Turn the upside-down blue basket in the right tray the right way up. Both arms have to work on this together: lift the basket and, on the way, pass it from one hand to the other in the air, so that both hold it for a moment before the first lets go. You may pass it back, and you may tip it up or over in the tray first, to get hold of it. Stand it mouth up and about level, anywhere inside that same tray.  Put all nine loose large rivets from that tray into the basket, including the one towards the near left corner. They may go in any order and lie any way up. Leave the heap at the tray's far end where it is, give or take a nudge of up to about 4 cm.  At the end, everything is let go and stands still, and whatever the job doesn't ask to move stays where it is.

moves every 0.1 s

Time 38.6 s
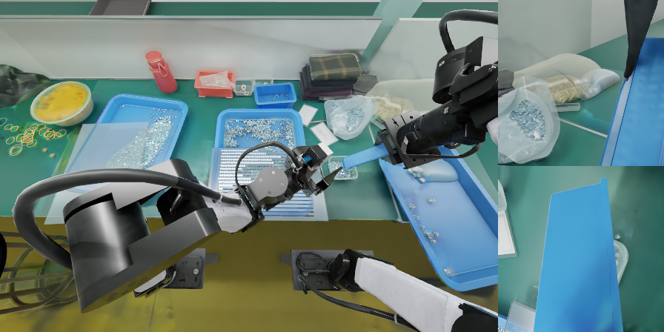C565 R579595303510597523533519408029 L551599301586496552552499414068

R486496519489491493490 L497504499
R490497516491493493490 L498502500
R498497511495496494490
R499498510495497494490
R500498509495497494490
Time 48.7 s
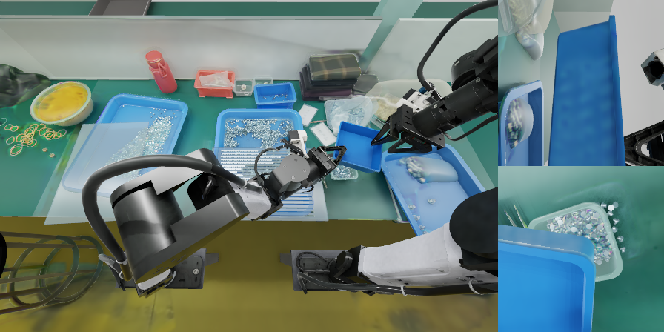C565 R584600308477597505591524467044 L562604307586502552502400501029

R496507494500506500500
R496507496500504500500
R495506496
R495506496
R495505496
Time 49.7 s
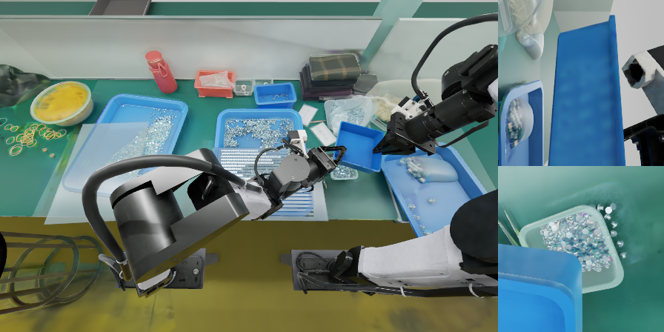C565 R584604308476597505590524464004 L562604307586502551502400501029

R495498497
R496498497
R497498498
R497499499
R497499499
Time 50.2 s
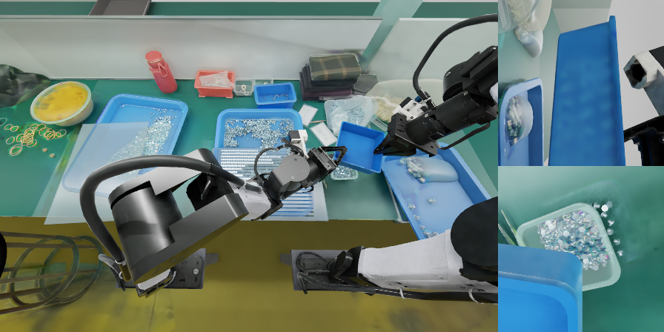C565 R584604307478597506590523463003 L562603307586502551502400500029

R497500500
R497500500
R497500500
R497500500
R498500501
R498500501
R498500501
R498500501
R498500501
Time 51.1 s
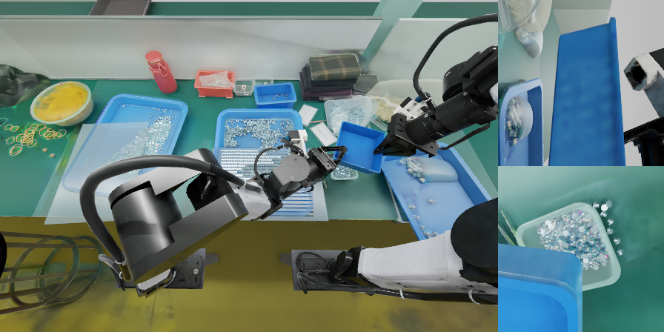C565 R584604307478597506590522462003 L562603307586502551502400501029

hold
hold
L501501500500500500534
L501501500500500500534
L501501499500501500526
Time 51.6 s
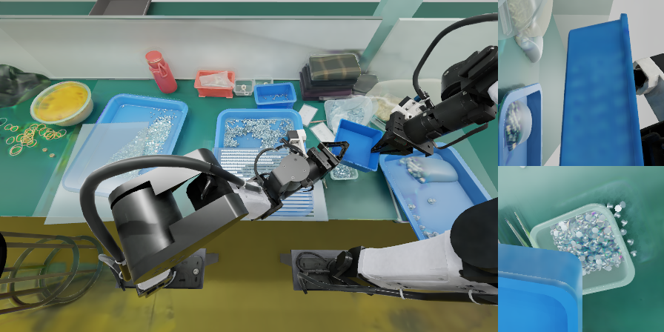C565 R582603308475596508588526461003 L561603308585502553501400502061

R505501498500498497497 L502501497
R507502497499498496497 L502501497
R507502497499498496497 L502501497
R519501488499501496497 L494501492
R530501480499505497497 L485501488
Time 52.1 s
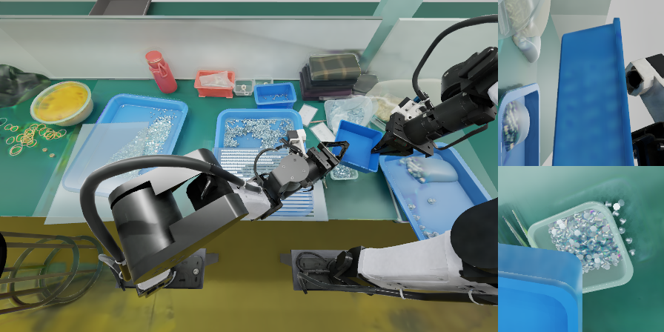C565 R583604306476597508588525461003 L560604307585502553501400502061

R530500480500506498497 L483503487
R533501478500508498497 L481497486
R533502477500509498497 L480489486
R535504475500510498497 L480490486
R536505474500511498497 L480490488502501500500
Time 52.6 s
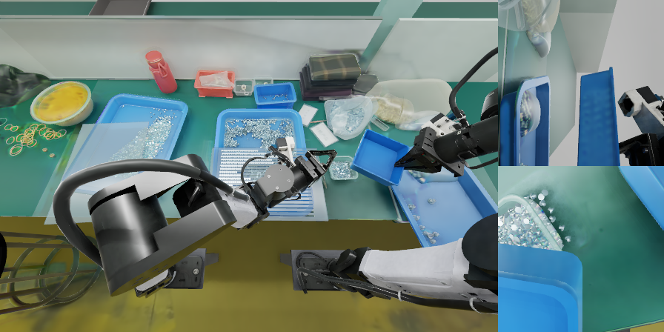C565 R596605297477597510581525448003 L553606302585503552502400503061

R536506474500512499497 L480491490501501502500
R538507474500513498497 L479489491
R529506482501509498497 L484490494
R529507481500509498497 L483492496502501505500
R531508479500510499497 L481494498502502508500
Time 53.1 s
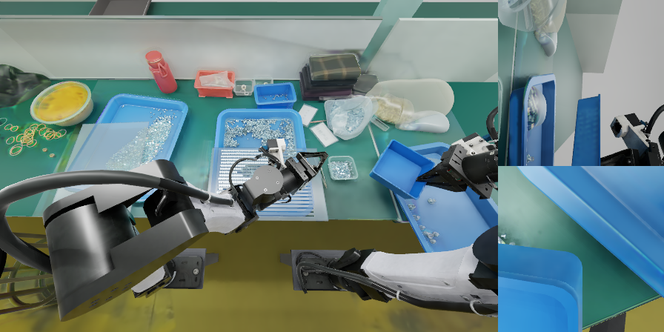C565 R607606289479597514573525436003 L547604301585506552505400504061

R538509475500513499497 L477487499503502508500
R529510481499509500497 L484486498504502505500
R530512482499509500497 L484489496503503506500
R534512481499511500497 L482494496502503508500
R541512476499514500497 L478491498502502509500
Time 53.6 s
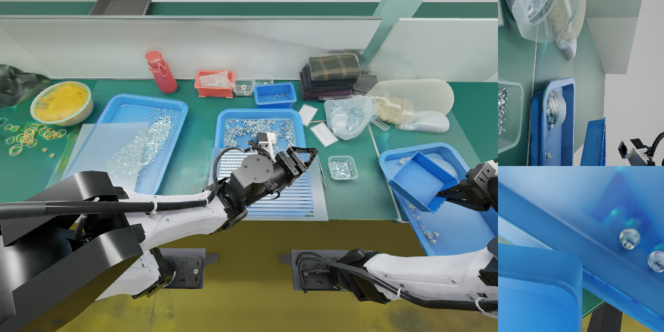C565 R619609278482597517559525423003 L539602302584517552517402505061

R533508482499510499497 L484489497503503506500
R535506483500510498497 L485489497504503506500
R539506481500511498497 L483493497503503508500
R545508477500514498497 L479490499503503509500
R535508483500510498497 L485487498504503505500
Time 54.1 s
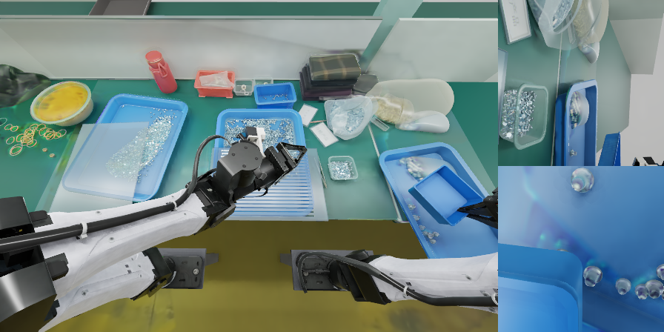C565 R631612270485597520546525415003 L531600302581527552528404506061

R535507482500511498497 L487485499504503504500
R539506480500513498497 L486487499503503506500
R545508474500516499497 L482484501503503507500
R535508480500512499497 L489478502506503504500
R534510481500512499497 L490474503507503503500
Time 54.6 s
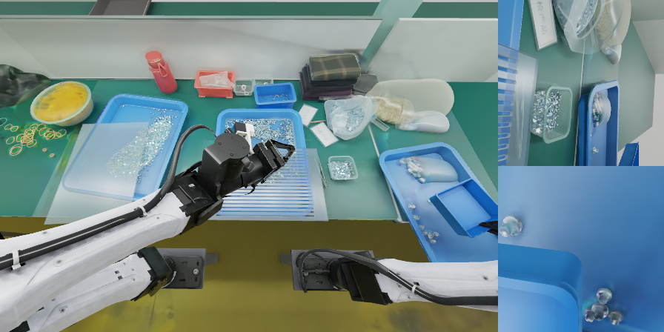C565 R642614262488597522533524409003 L524599302578537550538408508061

R537510480500513499497 L487477502506503505500
R543512476500516499497 L483477503505503507500
R538523477500515499497 L480473504506504508500
R532533481500512499497 L477470505506504509500
R520527488500508501497 L485473504507504505500
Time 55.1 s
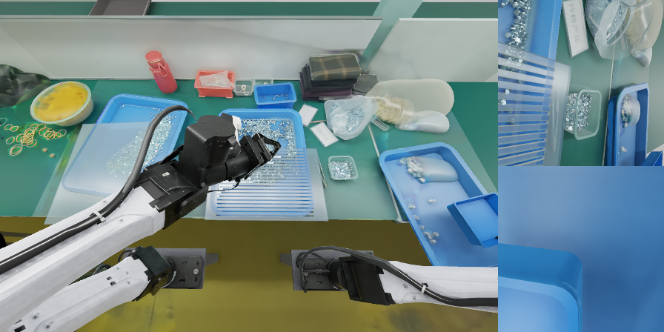C565 R654620255494597523521524405003 L515597303572549549550414511061

R510531492500506502497 L485473504508505506500
R507537494500504502497 L480477503506505509500
R503540495500503503497 L474475504506504512500
R499540494499503505497 L474469505507505511500
R499529495499503504497 L473469506508506511500
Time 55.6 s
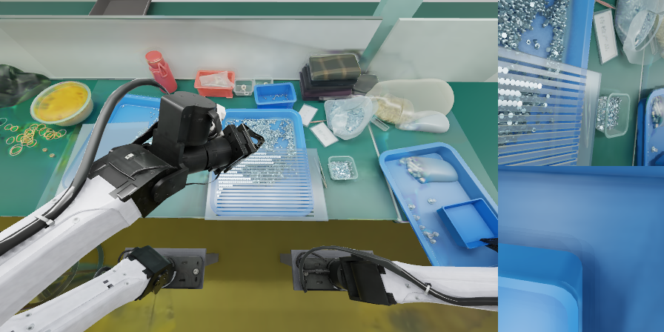C565 R657631254495597523518524405003 L503592305564561547564424511061

R500518495500503503497 L473471506508506512500
R501512494500503502525 L473473505507506513500
R501511495500503502525 L473473506507506513500
R504496495500503498516 L483478506508505508500
R507481495500503493500 L494485505507505504500
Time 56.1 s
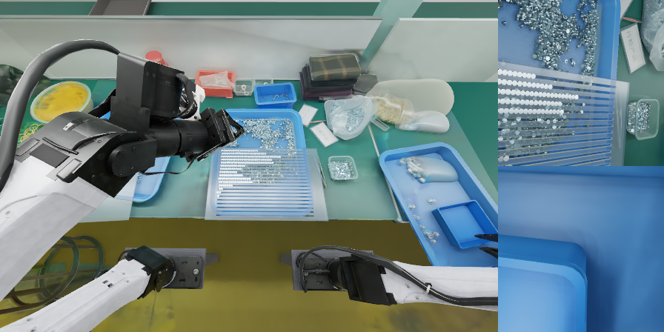C565 R657633254495597523517524404027 L492585306555569547575435507061

R507477496500502492500 L499493501504504502500
R502468500499502490500 L500494501503503501500
R496463504498502490500 L501493501502502501500
R482471510496502493540 L501494500
R472480514493501497540 L501495501
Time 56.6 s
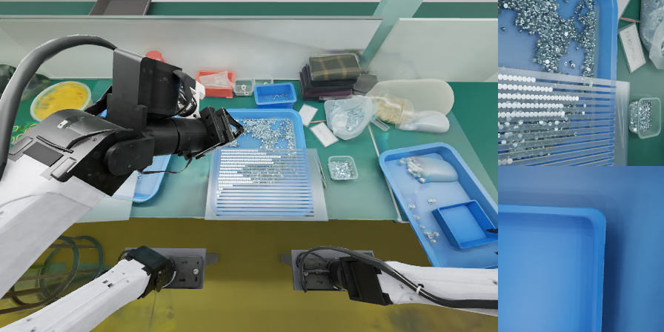C565 R653623255504597522518521404057 L492584307555568548577436503061

R472489516493501499527 L501498500
R471494515492502500510
R468496513491503501500
R469495513491503500500
R468496514491503500500
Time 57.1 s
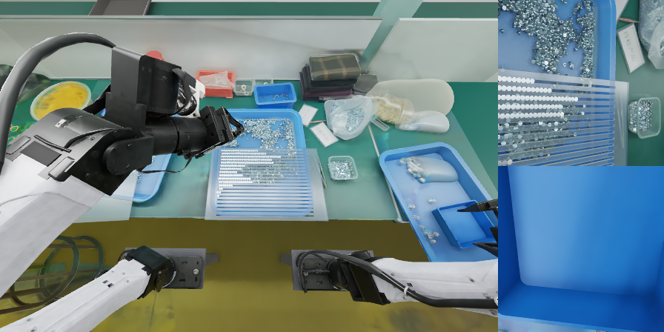C565 R641621263501599515519515403075 L492584307555568548577436503061

R466498514491503500500
R466499513491503501500
R476499508493504500500
R481498506493504499500
R483499505494504499500
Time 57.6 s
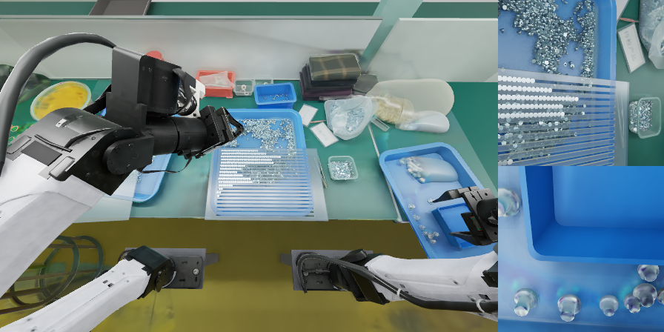C565 R627622269498600506518506402075 L492584307555568548577436503061

R483498506494503499500
R486498504495503499500
R489498503495502498500
R491498502496502498500
R492498501496502498500
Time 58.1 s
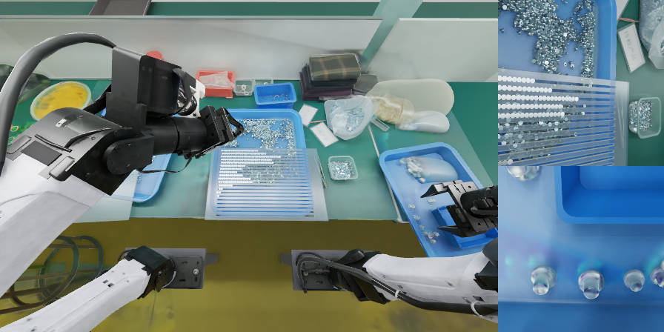C565 R622623272498600502517502401075 L492584307555568548577436503061

R493497501497502499500
R493497501497501499500
R493497501497501498500
R495497500497501498500
R498497499497501498500
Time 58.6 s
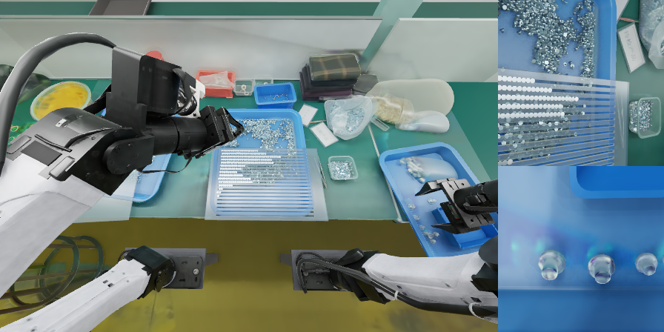C565 R619623273497600500516501401075 L492584307555568548577436503061

R500497498498501498500
R501497498498500498500
R501497498
R501497498
R501497499
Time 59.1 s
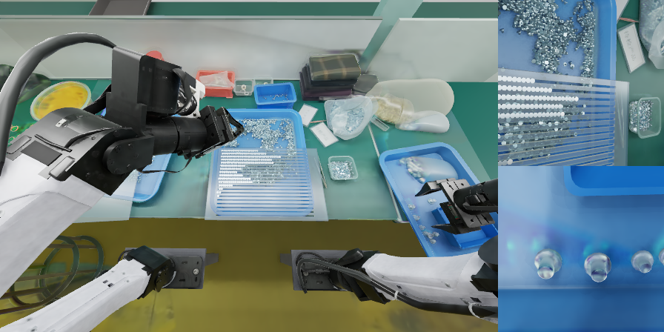C565 R619622273497600499516499401075 L492584307555568548577436503061

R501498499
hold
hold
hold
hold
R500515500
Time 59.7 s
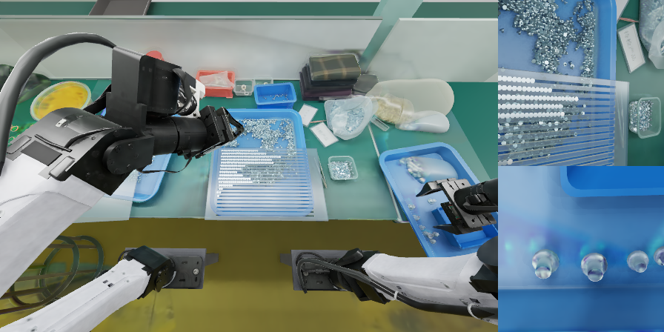C565 R619622273499600498516499401075 L492584307555568548577436503061

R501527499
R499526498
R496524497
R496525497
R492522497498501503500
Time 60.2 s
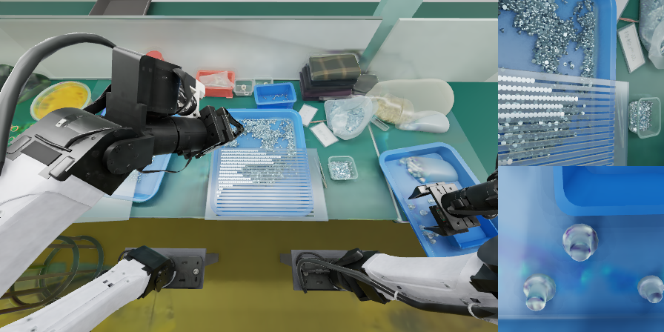C565 R619630272500600499516499401075 L492584307555568548577436503061

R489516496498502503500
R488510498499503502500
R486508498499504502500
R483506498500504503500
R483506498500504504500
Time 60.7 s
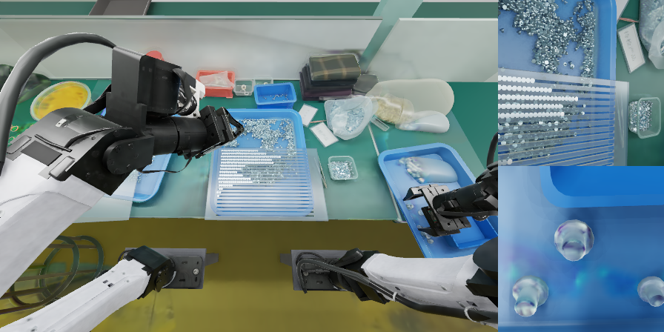C565 R617631272502600499513498401075 L492584307555568548577436503061

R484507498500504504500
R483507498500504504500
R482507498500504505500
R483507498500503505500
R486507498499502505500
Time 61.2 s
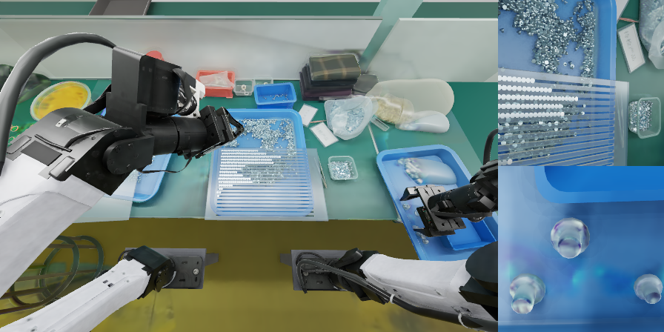C565 R614631272503600499509499400075 L492584307555568548577436503061

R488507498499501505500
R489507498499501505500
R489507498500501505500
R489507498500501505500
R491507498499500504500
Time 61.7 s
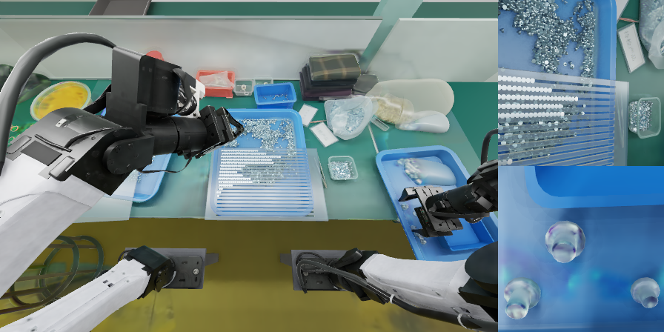C565 R613632271502600498507498400075 L492584307555568548577436503061

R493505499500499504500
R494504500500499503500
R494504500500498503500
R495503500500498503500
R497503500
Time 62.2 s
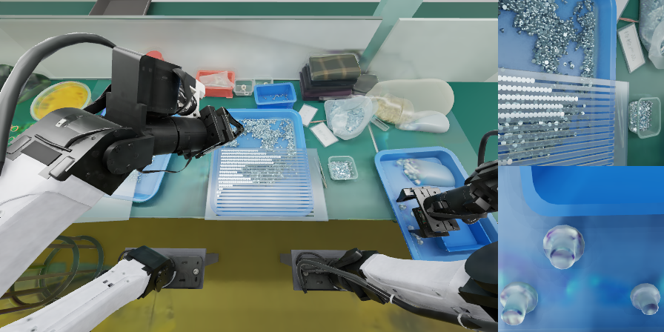C565 R611632271500600498507498400075 L492584307555568548577436503061

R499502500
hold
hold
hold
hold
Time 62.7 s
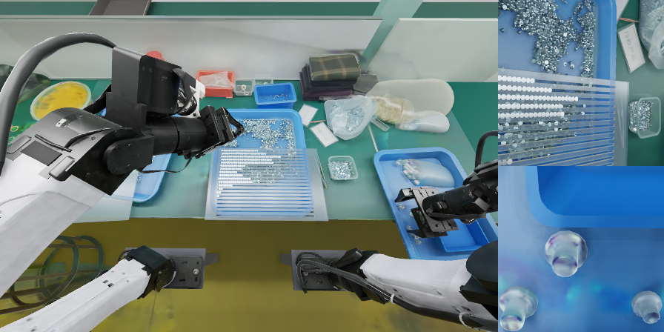C565 R611633271499600498508498400075 L492584307555568548577436503061

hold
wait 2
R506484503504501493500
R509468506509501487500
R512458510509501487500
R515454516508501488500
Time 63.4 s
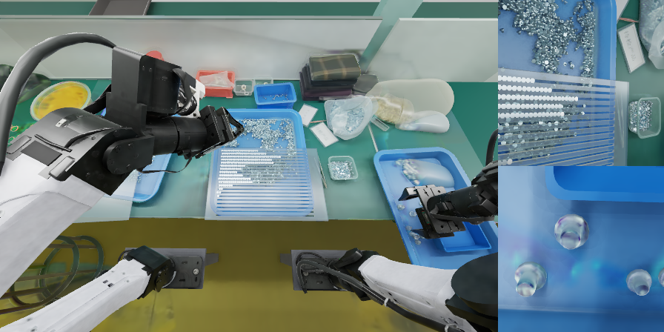C565 R610628271503600502509502400075 L492584307555568548577436503061

R517466518503501494460
R518474519502502496460
R517482516500503499473
R514486515499504500491
R515485515499504500500
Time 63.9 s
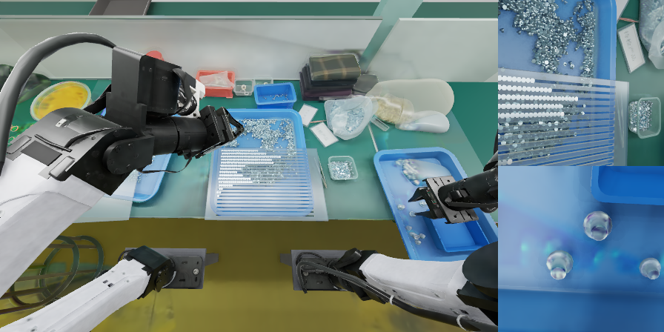C565 R611622275498600498512498401028 L492584307555568548577436503061

R515485515500504499500
R515486512501504497500
R513488510502504495500
R512488508503504494500
R512489508503504494500
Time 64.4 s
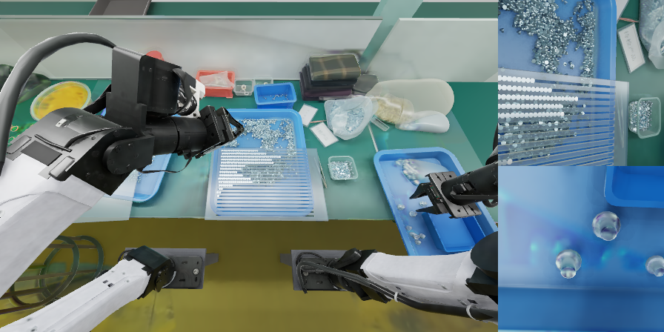C565 R612621277495600496512496401028 L492584307555568548577436503061

R512489507503504494500
R512489507503504494500
R509490506502503495500
R506493504502502497500
R504495502501501498500
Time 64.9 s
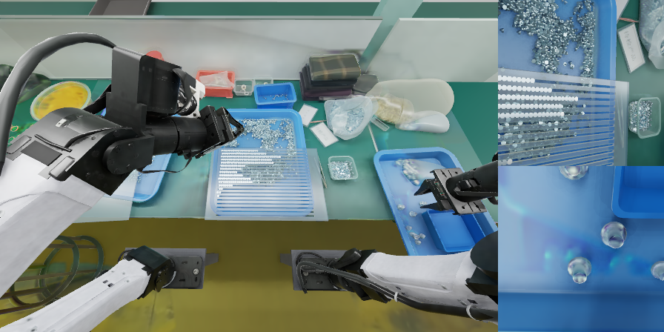C565 R614619279497600498509498400028 L492584307555568548577436503061

R502497500
R502498500
R501498499
R501498499
R501498499
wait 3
